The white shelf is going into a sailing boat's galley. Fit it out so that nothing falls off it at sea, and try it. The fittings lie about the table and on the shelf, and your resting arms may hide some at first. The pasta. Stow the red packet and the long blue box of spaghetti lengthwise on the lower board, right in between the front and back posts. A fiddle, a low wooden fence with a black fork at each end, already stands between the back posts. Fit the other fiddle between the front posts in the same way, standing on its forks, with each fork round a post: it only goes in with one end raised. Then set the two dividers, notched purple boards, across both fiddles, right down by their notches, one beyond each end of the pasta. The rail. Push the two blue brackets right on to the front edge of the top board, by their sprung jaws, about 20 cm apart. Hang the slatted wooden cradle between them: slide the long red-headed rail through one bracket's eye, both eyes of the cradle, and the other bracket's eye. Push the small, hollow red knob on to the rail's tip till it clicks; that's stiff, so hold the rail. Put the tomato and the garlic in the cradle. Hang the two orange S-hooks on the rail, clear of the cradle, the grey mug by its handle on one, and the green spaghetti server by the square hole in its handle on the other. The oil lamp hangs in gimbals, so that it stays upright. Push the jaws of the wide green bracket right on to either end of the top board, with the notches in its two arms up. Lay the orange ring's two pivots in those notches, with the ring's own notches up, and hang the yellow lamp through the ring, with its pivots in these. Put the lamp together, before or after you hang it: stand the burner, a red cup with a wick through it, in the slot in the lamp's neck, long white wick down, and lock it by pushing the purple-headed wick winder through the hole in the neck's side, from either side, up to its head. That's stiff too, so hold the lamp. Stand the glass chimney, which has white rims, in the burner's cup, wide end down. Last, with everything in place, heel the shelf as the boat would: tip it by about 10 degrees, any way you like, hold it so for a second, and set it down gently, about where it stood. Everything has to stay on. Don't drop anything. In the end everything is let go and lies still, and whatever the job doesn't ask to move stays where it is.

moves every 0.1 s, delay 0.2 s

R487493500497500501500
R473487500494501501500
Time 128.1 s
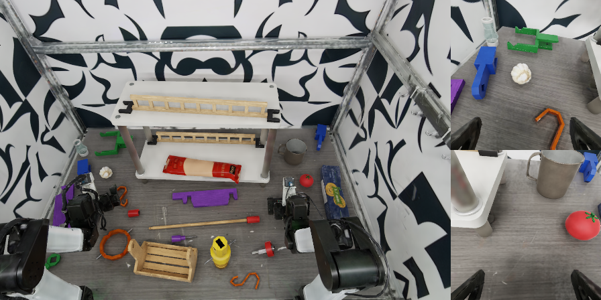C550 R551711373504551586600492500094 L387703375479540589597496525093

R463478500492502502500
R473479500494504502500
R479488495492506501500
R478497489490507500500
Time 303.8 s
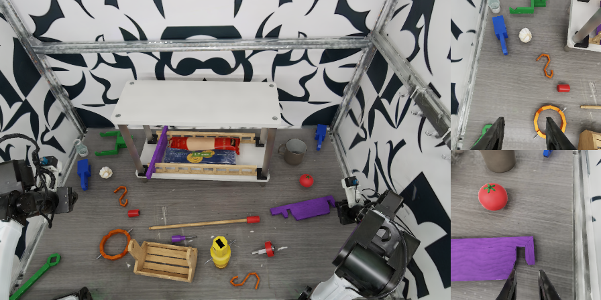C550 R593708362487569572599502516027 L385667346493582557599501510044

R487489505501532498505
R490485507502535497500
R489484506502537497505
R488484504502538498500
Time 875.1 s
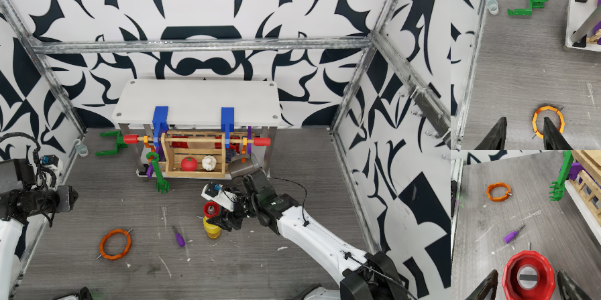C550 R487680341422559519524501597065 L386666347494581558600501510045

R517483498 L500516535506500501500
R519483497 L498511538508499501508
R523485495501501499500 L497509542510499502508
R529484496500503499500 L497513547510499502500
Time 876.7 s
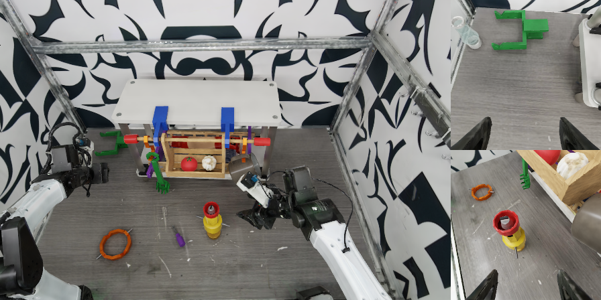C550 R511668341430562536549505587065 L386690388494572570600501508076

R526506504496515495500 L499500541510500501500
R526506504496515495500 L500501540510499501508
R528504505496516495500 L500499544511499501508
R533503506496518495500 L501502552512499500500
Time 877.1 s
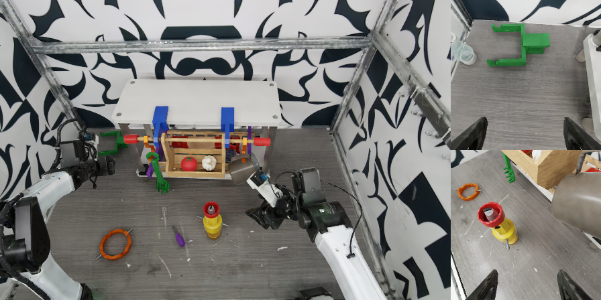C550 R518669342437565542560507579065 L386695399494568573600501508084

R527502505497515495500 L501502541510499500500
R527500505498515495500 L502503539510499500500
R529499505498516495500 L504501541511498501500
R533498506498518494500 L505503550512498501500
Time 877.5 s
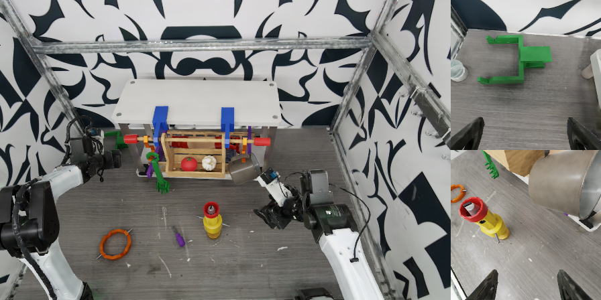C550 R525670342445568548571509570065 L386699411493564577600500508088

R527498506498515495500 L504502539510498501500
R527498505498515495500 L506504537510498501500
R530499505497516495500 L507504539511498501500
R535499506497519494500 L510505547513498501500
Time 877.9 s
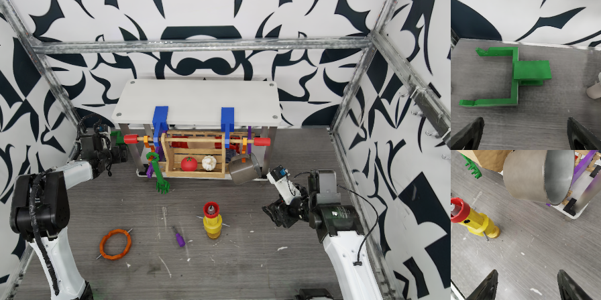C550 R531669344453571553580509560065 L388704422492559580600501509088

R528499504498514495500 L509504535511498501500
R532499505497517494500 L505498520508498501500
R539499505496521494500 L500490511507498501500
R547498507495526493500 L498487510507498501500
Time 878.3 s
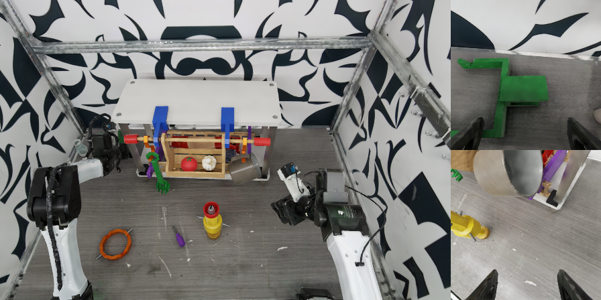C550 R539669345462573556587508548065 L391709431492554583600501509088

R551499507494528493500 L499489509506499500500
R538501505495520494500 L499490508505499500500
R536502503495519494500 L499491507504499500500
R534501502495518494500 L499491507504499500500
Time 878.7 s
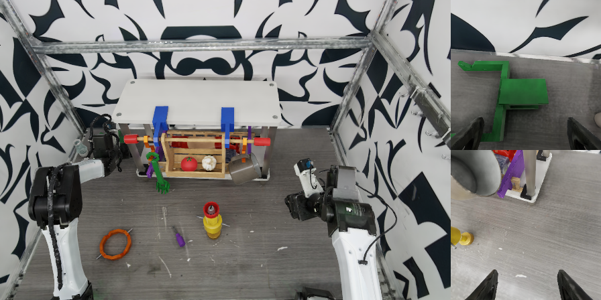C550 R551668347478577560596506526065 L391708432491553585599501510088

R535500503496519494500 L499491507504499500500
R528499503497515495500 L500491507504499500500
R525500502497513495500 L499491507504499500500
R524500502497512495500 L499492507504499500500
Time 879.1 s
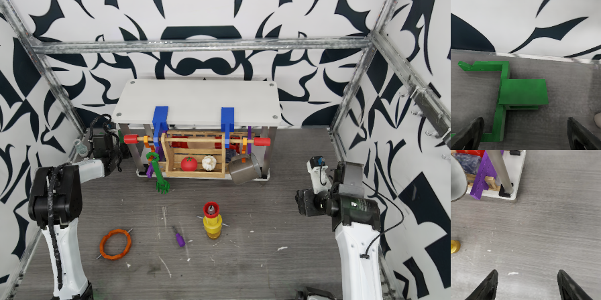C550 R558668347489580559599505513065 L391708432491553585599501510088

R524499502498512495500 L499492507504499500500
R522499501498511495500 L500491507504499500500
R521499501498510496500 L499491507504499500500
R520499501498510496500 L499491507504499501500
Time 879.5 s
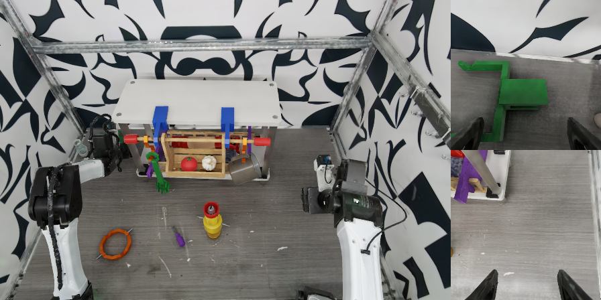C550 R561668348494581558600504504065 L391708432491553585599501511088

R521499501498510496500 L499492507504500501500
R519499501498509496500 L499492507504500501500
R516499500499507496500 L500491507504500500500
R513499500499505496500 L500491507504499500500
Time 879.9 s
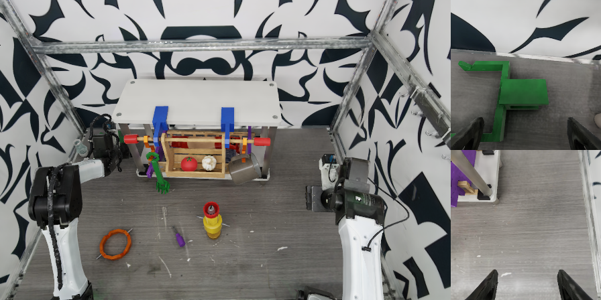C550 R565668348498582557600503498065 L390708432491553585599501511088

R511499500499504496500 L500491507504500500500
R511499500499504496500 L500492507504500501500
R511499500499504496500 L500491507504500501500
R510499500499504496500 L500491507504500500500
R510499500499504496500 L500491507504500500500
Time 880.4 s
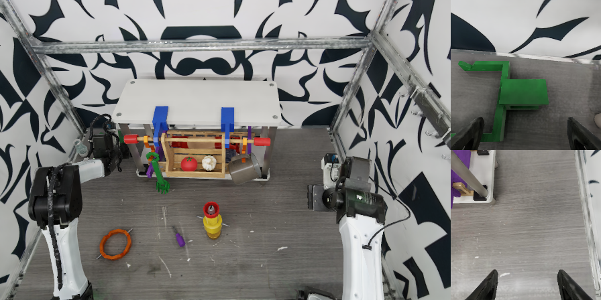C550 R565668348500582557600503497065 L390708432491553585599501511088

R510499500500504496500 L500492507504500500500
R509499500500503497500 L500491507504500500500
R509499500500503497500 L500491507504500501500
R509499500500503497500 L500492507504500501500
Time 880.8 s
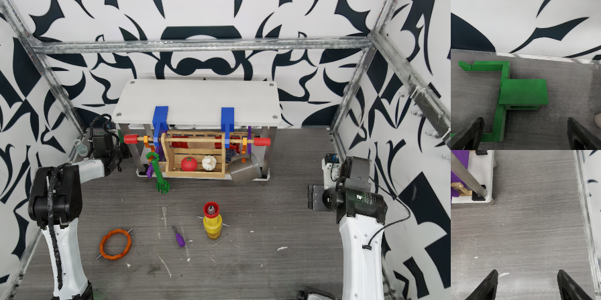C550 R566668348500582557600502496065 L390708432491553585599501511088

R509499500500503497500 L500492507504500500500
R509499501500503497500 L500491507504500500500
R509499500500503497500 L500491507504500500500
R508499501500502497500 L500492507504500500500
R507499501500502497500 L500491507504500501500
R507499501500502497500 L500492507504500501500
R507499501500502497500 L500492507504500500500
R507499501500502497500 L500492507504499500500
R507499501500502497500 L500491507504500500500
R506499501500502497500 L500492507504500501500
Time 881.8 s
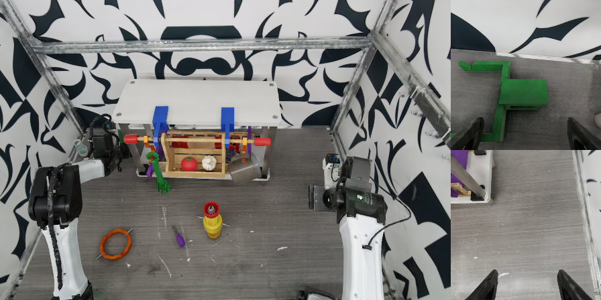C550 R566668348501582557600502495065 L390708432491553585599501511088

R504499501 L500492507504500501500
R503499501 L500491507504500500500
R501498501 L500492507504500500500
R501498502 L500492507504499500500
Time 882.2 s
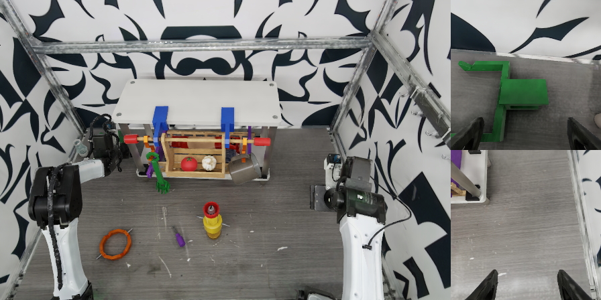C550 R568668348504583556600500493065 L390708432491553585599501511088

R501498502 L500492507504500500500
R500499502 L500491507504500501500
L500491507504500501500
L500492507504500500500
L497489508505499500500
L495486510505499500500
L493492518505498501500
L492498524505498501500
L494505520503499500500
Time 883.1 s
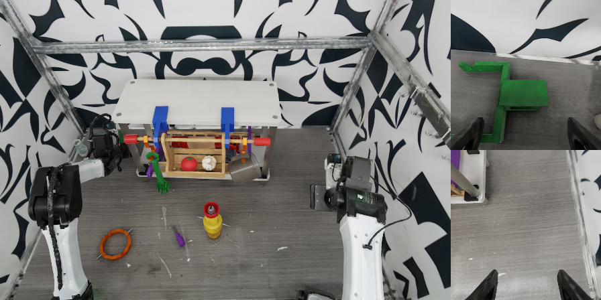C550 R568668348504583556600499493065 L390706433490551586599501511088

L494515514500499500500
L495516510498499500500
L494513511
L494510511
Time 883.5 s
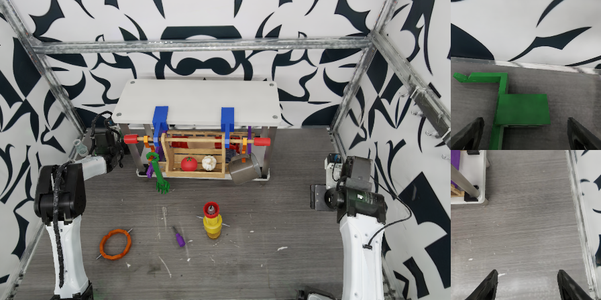C550 R568668348505582556600499493065 L390709438490550586599501511088

L494509511
L494508511
L494507510
L494506508
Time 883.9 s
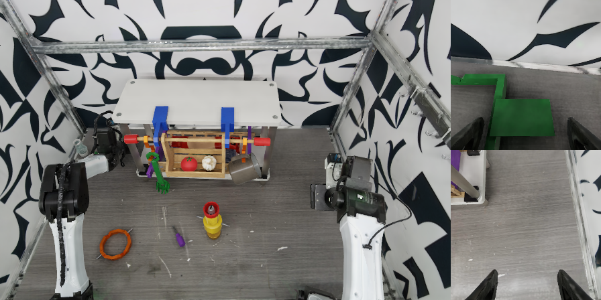C550 R568668348505582557600499493065 L390711441490551586599501511088

L497504506
L500502505502500500500
L500501504
L499502504
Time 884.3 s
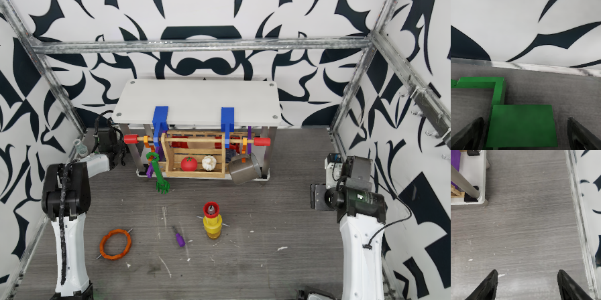C550 R568668348505582557600499493065 L390712442490551586599501511088

L499501504
L499501504
L499501504
L499501503
L499501503
L499501503
L499501503
L500501503
L500501502
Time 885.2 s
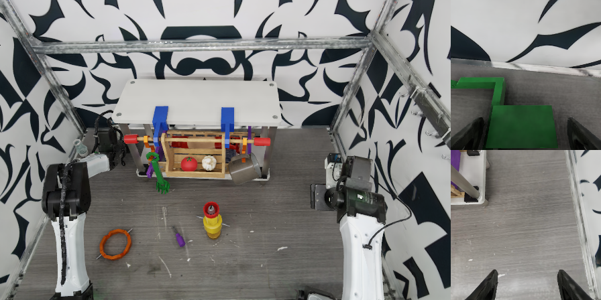C550 R568668348505582557600499493065 L390712443490550586599501511088

L500499502
L500498502
L500498502
L500498502
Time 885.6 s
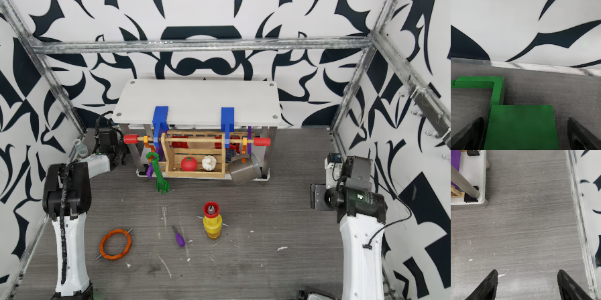C550 R568668348505582557600499493065 L390713443490550586599501511088

L500498502
L500498502
L500498502
L500498502
L500498502
L500498502
L500498501
L500498501
hold
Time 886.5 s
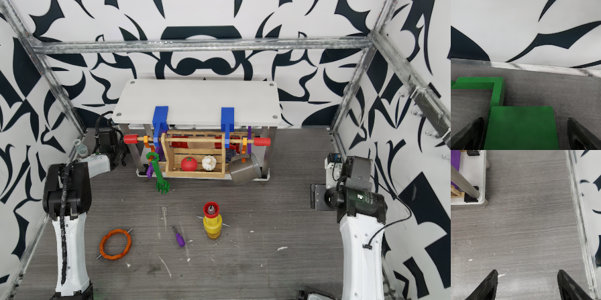C550 R568668348505582557600499493065 L390713443490550586599501511088

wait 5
L500499500500500500460
L500499500500500500460
L500499500500500500460
L500499500500500500460
L500499500500500500460
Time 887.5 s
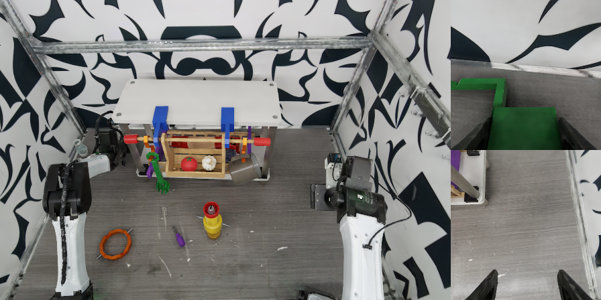C550 R568668348505582557600499493065 L390712443490549586599501511069

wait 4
L500484500
L500469500
L500453499
L501438497
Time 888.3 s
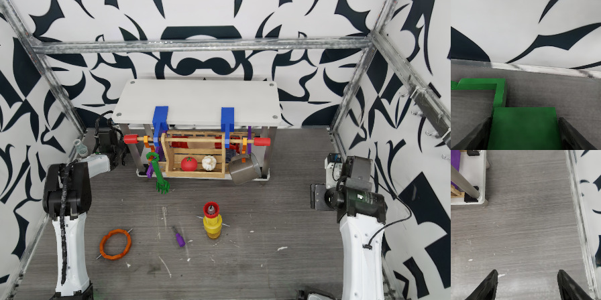C550 R568668348505582557600499493065 L389712443490551586599501511069

L503418492503501500490
L503423494506502500490
L504417490507503499490
L505419484505504499490
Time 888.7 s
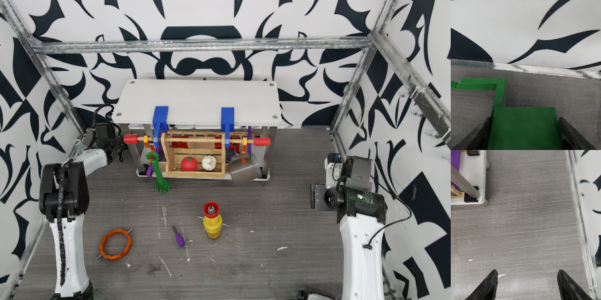C550 R568668348505582557600499493065 L390701442490553584599501511069

L507418477503505498490
L505432482504504499490
L503427479505504499490
L501426475504505499490
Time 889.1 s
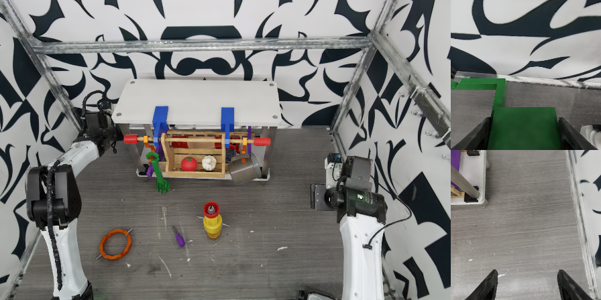C550 R568668348505582557600499493065 L392684438494552585600498508069

L499423468503506500490
L499433474504505500490
L500429472505506501490
L502430468504507502490
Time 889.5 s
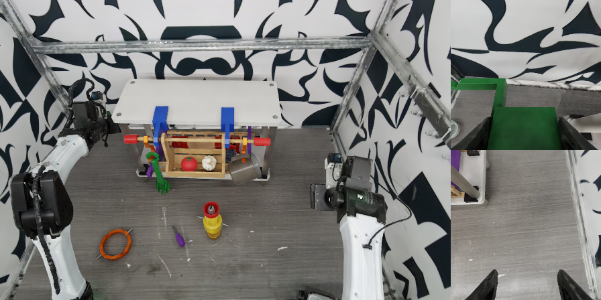C550 R568668348505582557600499493065 L391669432497551586600496506069

L503428462502507502490
L504421457503507502490
L504436466504506502490
L506439464503506503490
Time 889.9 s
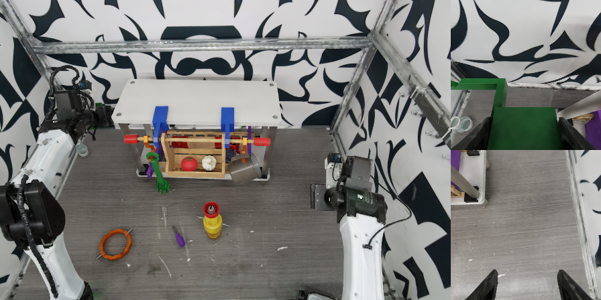C550 R568668348505582557600499493065 L391653425501551586600495502069

L510443463501506504490
L514438461500505504490
L523434462501504505490
L531436464501503505490
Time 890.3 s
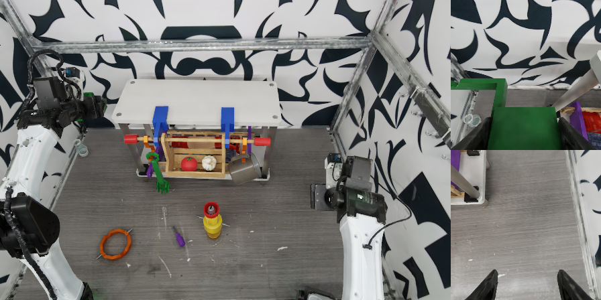C550 R568668348505582557600499493065 L392637418503550587600496498069

L531460471499503505490
L523486480497502504490
L510512489494500503490
L506515492495499502490
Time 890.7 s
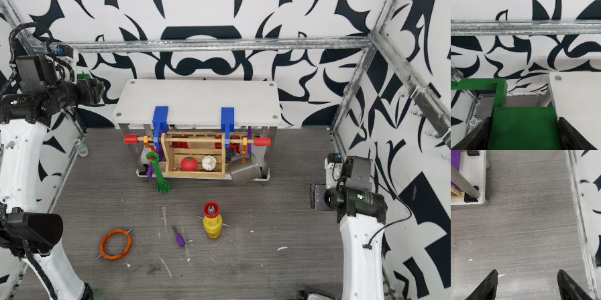C550 R568668348505582557600499493065 L403618411506545589600499493069

L505508493497499502490
L507499492
L509492492
L507492492
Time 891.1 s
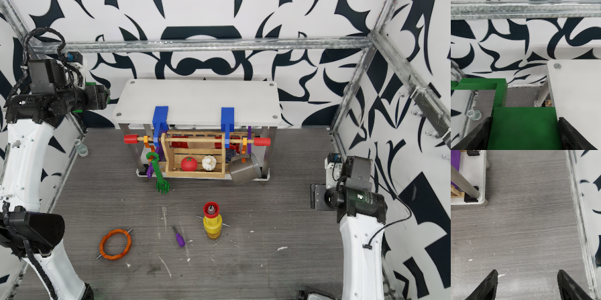C550 R568668348505582557600499493065 L403625411504551586600500495069

L503491492503499501490
L501489492503499501490
L501486492504499501490
L501483492505500501490
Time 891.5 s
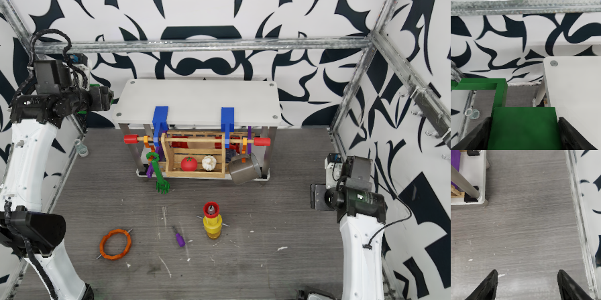C550 R568668348505582557600499493065 L405627411504553585600501495069

L502483492505500501490
L502483492505500500490
L502483492505500500490
L502484492505500501490
L502483492505500501490
L502484492505501501490
L502483492505501501490
L502483491505501501490
L504487491505500501490
L505492491505500501490
L506494491505500501490
